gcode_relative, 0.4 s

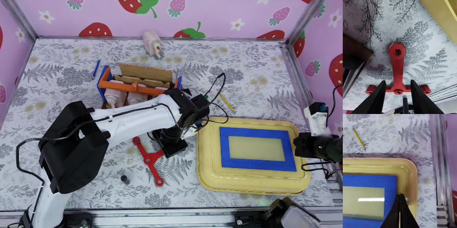R 218 -406 102, 47 3 -88, -6 -100 -6, 0. L 225 -5 35, -8 14 -99, -87 -49 0, 47. Camera 0 -3 696, 47 -3 -88, -2 -100 3

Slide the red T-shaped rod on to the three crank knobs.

T2 G91 G1 X-0.8 Y0.8 Z-8.8 A0.0 B0.0 C0.0 S47.8
